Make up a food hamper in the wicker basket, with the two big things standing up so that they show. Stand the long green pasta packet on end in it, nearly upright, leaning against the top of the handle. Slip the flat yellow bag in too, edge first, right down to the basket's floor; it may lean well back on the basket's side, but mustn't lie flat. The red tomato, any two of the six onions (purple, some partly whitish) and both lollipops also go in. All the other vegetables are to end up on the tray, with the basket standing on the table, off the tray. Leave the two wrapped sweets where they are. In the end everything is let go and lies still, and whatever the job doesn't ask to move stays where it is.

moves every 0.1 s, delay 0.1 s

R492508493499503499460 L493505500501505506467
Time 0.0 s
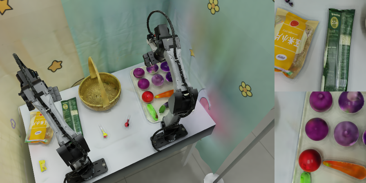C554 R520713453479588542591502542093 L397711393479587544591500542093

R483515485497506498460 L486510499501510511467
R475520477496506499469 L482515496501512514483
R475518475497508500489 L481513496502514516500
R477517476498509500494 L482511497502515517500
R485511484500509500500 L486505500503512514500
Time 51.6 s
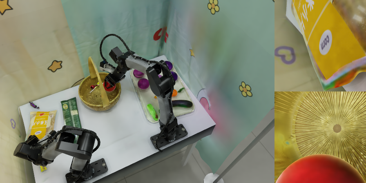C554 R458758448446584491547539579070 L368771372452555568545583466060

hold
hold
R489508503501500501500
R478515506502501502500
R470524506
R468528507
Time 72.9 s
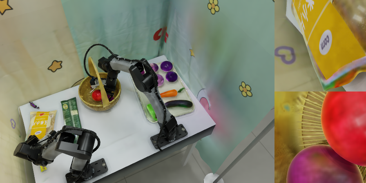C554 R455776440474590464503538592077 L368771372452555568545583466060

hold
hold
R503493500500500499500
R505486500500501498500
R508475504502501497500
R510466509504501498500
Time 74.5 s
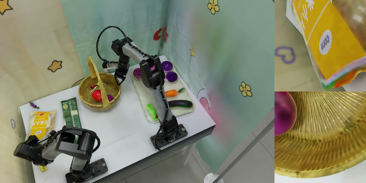C554 R475761461479596480516523596077 L368771372452555568545583466060

R533487536513500498500
R534489537512500498500
R534492538512500498500
R533493539512501498500
R532498538511501498500
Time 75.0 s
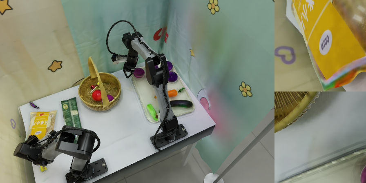C554 R488759473480598490520514597077 L368771372452555568545583466060

R529500536511500497500
R525500533510500498500
R520498529509500498500
R515497525509499499500
R513497522508499499500
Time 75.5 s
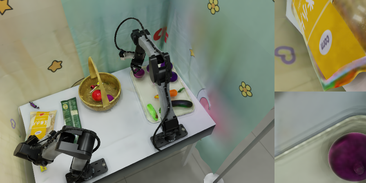C554 R498760482482598497523507597077 L368771372452555568545583466060

R512497520507500499500
R512497519506500499500
R512497518506500499500
R511497517506500499500
R511496516506500499500
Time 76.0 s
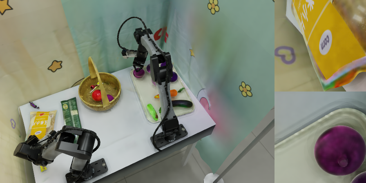C554 R501761486483599499524505597077 L368771372452555568545583466060

R510496516506500499500
R508496515506500499500
R506496513506500499500
R504496512505500499500
R504496511505500499500
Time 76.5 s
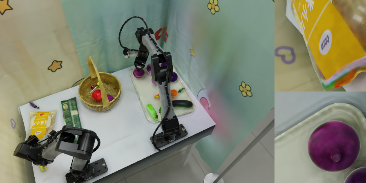C554 R503761487483599500525504597077 L368771372452555568545583466060

R504495510505500499500
R504495510505500499500
R504495509504499500500
R503496507503499500500
R502497504
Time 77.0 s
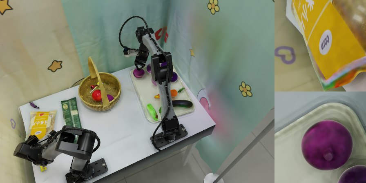C554 R504760490484599503525501597077 L368771372452555568545583466060

hold
hold
hold
hold
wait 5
R496512504502501501511
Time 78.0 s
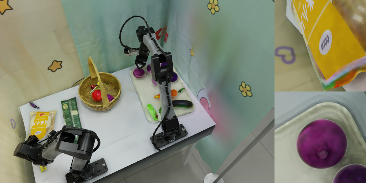C554 R504760490484599505524499597077 L368771372452555568545583466060

R493523509503501501511
R491535509503501501507
R491536508503501501500
R491533507
R491529505
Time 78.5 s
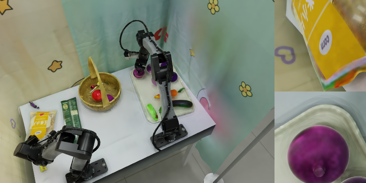C554 R503770492484599505525499597087 L368771372452555568545583466060

R491524504501501501500
R492520502
R493518501
R494513498
R494512496
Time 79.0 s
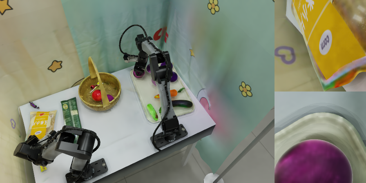C554 R502776493483598507525498597087 L368771372452555568545583466060

R495512496499501500500
R495513495
R495514495498500500500
R495514494
R496512494
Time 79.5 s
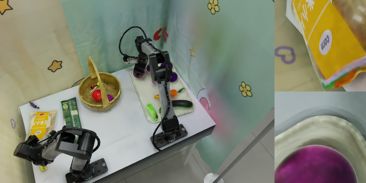C554 R502779493483598507525498597087 L368771372452555568545583466060

R496509494
R496506495
R496505496
R496505495
R496504496
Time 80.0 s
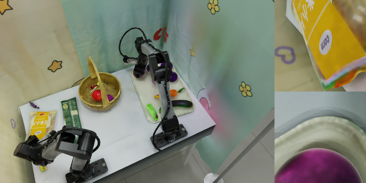C554 R502781493484598506524498597087 L368771372452555568545583466060

R497502498
hold
hold
hold
hold
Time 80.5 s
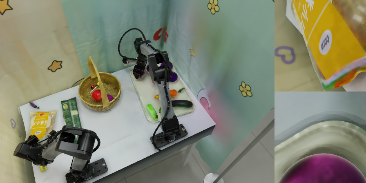C554 R501782492484599505525499597087 L368771372452555568545583466060

R500500499499500500495
R500500499499500500495
R500500499499500500490
R500500500499500500490
R500499500500500500490
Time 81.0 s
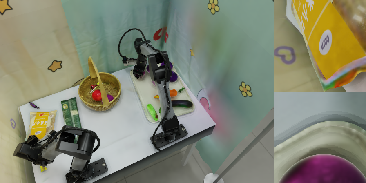C554 R501782492484599505525499597078 L368771372452555568545583466060

R500498500500500500490
R500498500500500500490
R500498500500500500490
R500498500500500500490
R500498500500500500495
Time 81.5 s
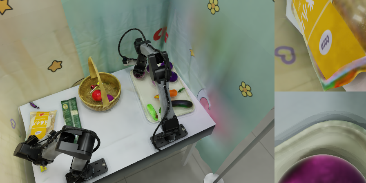C554 R501782492484599505525500597071 L368771372452555568545583466060

R500498501500500500495
R500499501500500500495
R500499501501500500505
R502489495498499499500
R504477490496499499500
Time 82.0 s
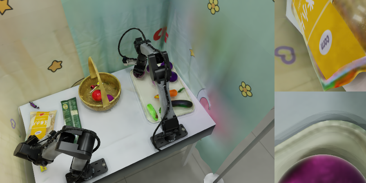C554 R501781492484599504525500597071 L368771372452555568545583466060

R500456487497494499500
R495441485499490500500
R477441476500483501500
R460445468501478501500
R455457463501477501500
